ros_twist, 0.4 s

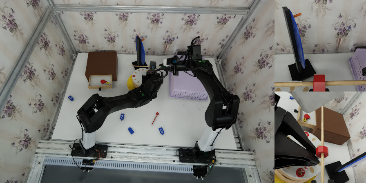R 425 -85 262, 19 91 -36, 89 -1 46, 11. L 420 -31 235, 98 -3 -18, -3 -100 0, 7. Camera -140 16 950, 50 3 -86, 5 -100 -1

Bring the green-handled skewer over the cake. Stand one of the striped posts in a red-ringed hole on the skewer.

right_twist: {linear: {x: 0.000, y: -0.001, z: -0.001}, angular: {x: 0.00, y: 0.00, z: 0.00}}
right_gripper: {position: 0.000}
left_twist: {linear: {x: -0.019, y: 0.007, z: 0.006}, angular: {x: 0.01, y: 0.00, z: 0.03}}
left_gripper: {position: 0.022}
